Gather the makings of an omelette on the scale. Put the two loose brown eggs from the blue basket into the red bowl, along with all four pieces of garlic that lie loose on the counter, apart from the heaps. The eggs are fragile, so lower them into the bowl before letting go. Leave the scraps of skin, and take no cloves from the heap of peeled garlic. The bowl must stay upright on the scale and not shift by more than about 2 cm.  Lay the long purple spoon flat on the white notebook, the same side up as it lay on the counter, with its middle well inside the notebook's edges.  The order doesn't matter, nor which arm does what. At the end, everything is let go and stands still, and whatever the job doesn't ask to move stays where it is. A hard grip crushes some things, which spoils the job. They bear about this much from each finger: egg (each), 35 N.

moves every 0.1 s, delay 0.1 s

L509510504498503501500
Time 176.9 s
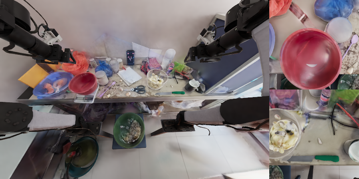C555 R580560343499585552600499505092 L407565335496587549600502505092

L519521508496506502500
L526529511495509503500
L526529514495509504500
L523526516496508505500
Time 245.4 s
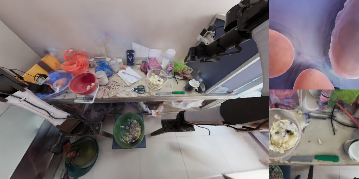C555 R580560344499585552600499505092 L327636331497594535600503503042

L496477502503500505500
L496459502504497507500
L496441503506495509500
L505426502506488509500
L516417500506481507500
L528423497504476505500
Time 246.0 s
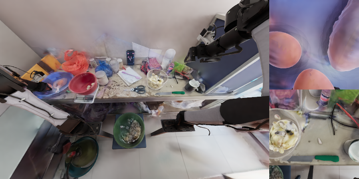C555 R580560344499585552600499505092 L328623333490592539599507509042

L536435493503472503500
L538448491502469501500
L537455490502467501500
L535458491502466502500
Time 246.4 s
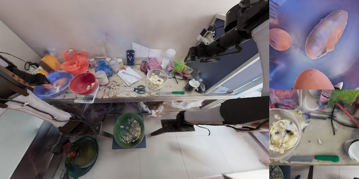C555 R580560344499585552600499505092 L340610334483591538596506528042

L533460491503465504500
L533462492503464505500
L532465492504463505500
L531468493504463506500
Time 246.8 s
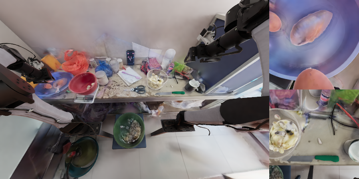C555 R580560343499585552600499505092 L354603335475591533585505552042

L530471492504462506500
L529475492504462507500
L529477492504461507500
L529481491504461508500
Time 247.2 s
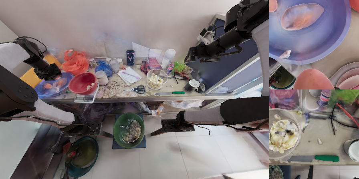C555 R580560343499585552600499505092 L370599339465591524566505575042

L528482490505460508500
L527486490505460510500
L526490490505460510500
L511489490505469510500
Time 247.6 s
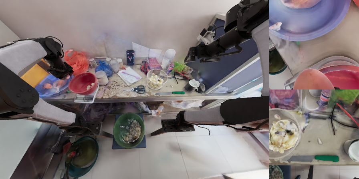C555 R580560343499585552600499505092 L382600340459590514545506589042

L508497491504469510500
L509502492505469510500
L507501493504474510500
L508509492503475510500
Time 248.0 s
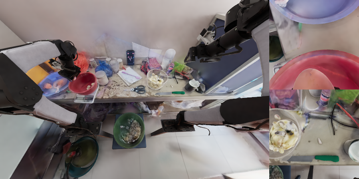C555 R580560343499585552600499505092 L392604341455589504521506598042

L504515489503474511500
L502516487502476510500
L501522487501477510500
L497521489502479510500
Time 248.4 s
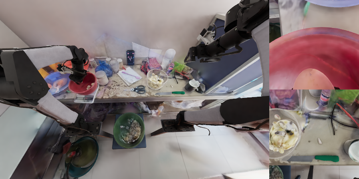C555 R580560343499585552600499505092 L396612340453588496503506600042

L495521490503481511500
L494516494504484510500
L491510498505489510500
L488506501505492509500
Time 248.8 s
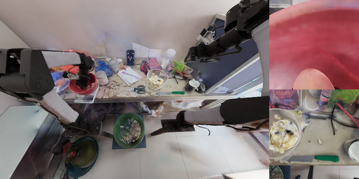C555 R580560343499585552600499505092 L399623336453587486485508599042

L487504500504495509500
L487502501503497509500
L487501501503498509500
L486500501503498508500
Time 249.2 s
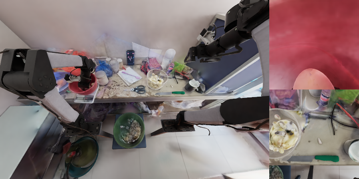C555 R580560343499585552600499505092 L399626336453587485482507598042

L487500500502498508500
L487500500502498508500
L487498500502499508500
L487496499502499508500
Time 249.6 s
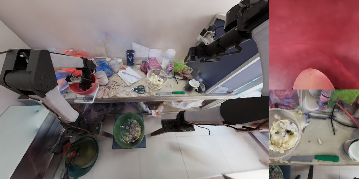C555 R580560343499585552600499505092 L398629337453587486482506598042

L488494499502499508500
L489494499502499507500
L489494499501499507500
L489494499501498507500
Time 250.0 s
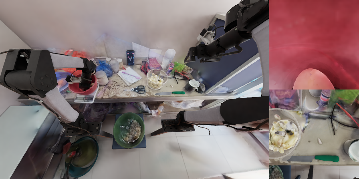C555 R580560343499585552600499505092 L398629337452586486482506598042

L491494499501499506500
L493494499501499505500
L494495499501499503500
L496495500
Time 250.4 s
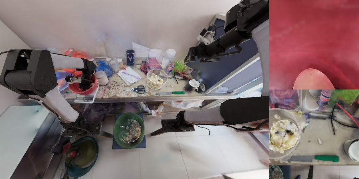C555 R580560343499585552600499505092 L396629336448584486482504598042

L498496500
L498496500
L499497500
L499497500
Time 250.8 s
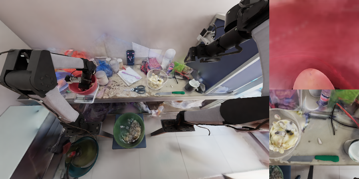C555 R580560343499585552600499505092 L396629336447584486481504598042

L500497500
L500497500
L501497500
L501497500
L501498500
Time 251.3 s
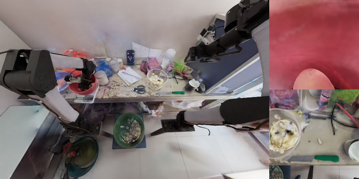C555 R580560343499585552600499505092 L395628336447584487481503598042

hold
hold
hold
L501500500499501500514
L501500500499501500511
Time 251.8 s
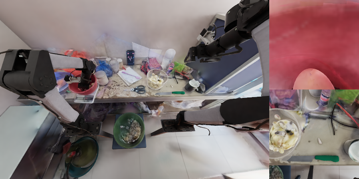C555 R580560343499585552600499505092 L395628337447584487481503598044

L501500500499501500506
hold
hold
hold
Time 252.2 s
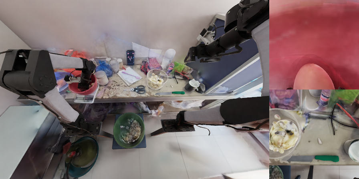C555 R580560343499585552600499505092 L395628336447584487481503598053

L502484500
L504468501
L500447503500503501500
L496435501500504502500
L486437497497506502500
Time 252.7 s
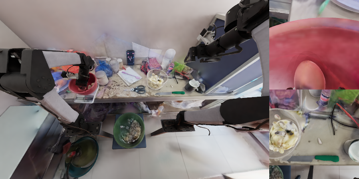C555 R580560343499585552600499505092 L395617339447584489481500598053

L477444494494507503500
L467461494493507503500
L461472495493507503500
L470484497494507502500
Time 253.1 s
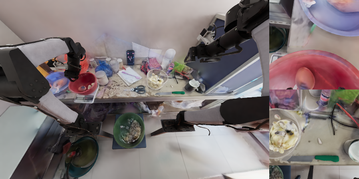C555 R580560343499585552600499505092 L389600340445583492485499599053

L468491502496507502500
L464496506497508502500
L455498509499508503500
L451501515502508504513
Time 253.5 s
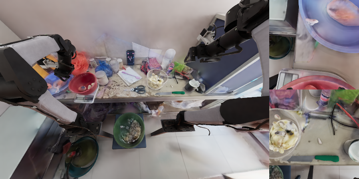C555 R580560343499585552600499505092 L377598336445582488489507599053

L451505520504510504513
L451509522504510504507
L463511521503509503500
L464517521502509503500
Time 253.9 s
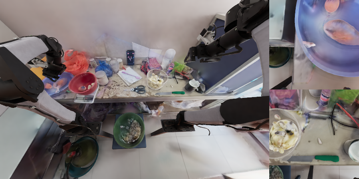C555 R580560343499585552600499505092 L364597337442581491493506600065

L462524521501509502500
L455530520501508501500
L464527518502507500500
L465528520503508500500
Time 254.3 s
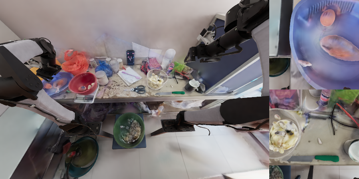C555 R580560343499585552600499505092 L353599337440579493497507600065

L464528521504509501500
L457532521504508501500
L465530519503507500500
L466531520503507501500
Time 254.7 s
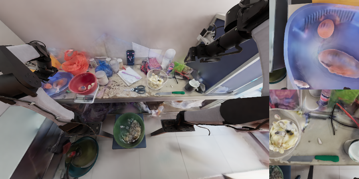C555 R580560343499585552600499505092 L343604338439579494500507600065

L467529521504508501500
L465529519505507501500
L466528518505506501500
L476521518505505501500
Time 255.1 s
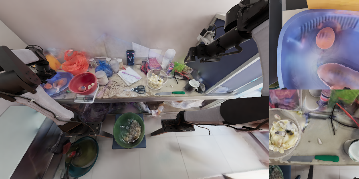C555 R580560343499585552600499505092 L335610339439579495504509600065

L480519520506505501500
L482517519506505502500
L480518518506504502500
L481518517506504501500
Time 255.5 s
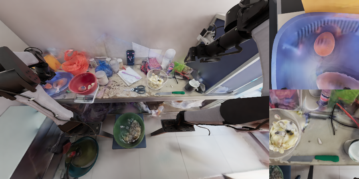C555 R580560344499585552600499505092 L331614339439579497506509599065

L482519516505503501500
L483518516505503501500
L483516516506503501500
L483515517506503502500
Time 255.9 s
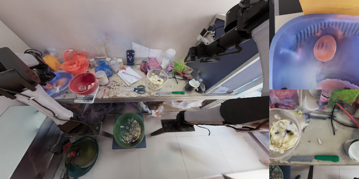C555 R580560343499585552600499505092 L328617339439579496506509599065

L484512517506503502500
L487511517506503502500
L488510516506503501500
L489508516506503501500
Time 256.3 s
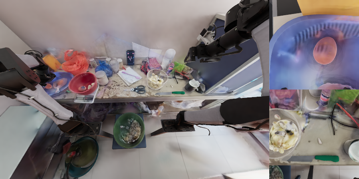C555 R580560343499585552600499505092 L327618339439579497507509599065

L489508516506502501500
L489508516506502502500
L490506514506502502500
L491501512505502503500
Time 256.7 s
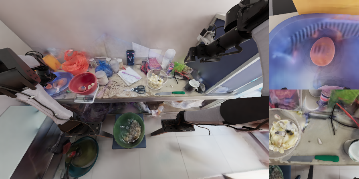C555 R580560343499585552600499505092 L326620341440580498508508599065

L493497508505501503500
L496498505503500502500
L499500502
hold
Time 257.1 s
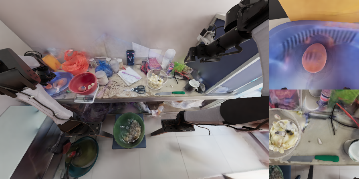C555 R580560343499585552600499505092 L324620343438578503509504600065

L501502499
L501502498
L501502498
L501502498
L501502498
L501502498
L501502498
L501502498
L494511498
L487521498
L481529499
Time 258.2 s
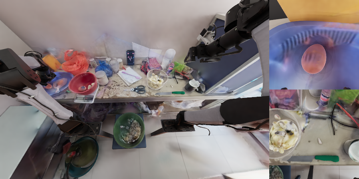C555 R580560344499585552600499505092 L323622343438578502508504600065

L477530502
L478524505
L479517508502503502500
L484516507500504501500
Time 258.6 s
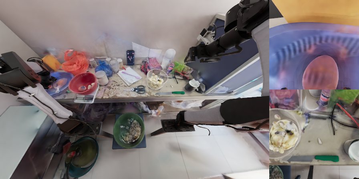C555 R580560344499585552600499505092 L317631342438578501506504600065

L488515505499504500500
L493513503498504499500
L496512502498503498500
L500508503499503498495
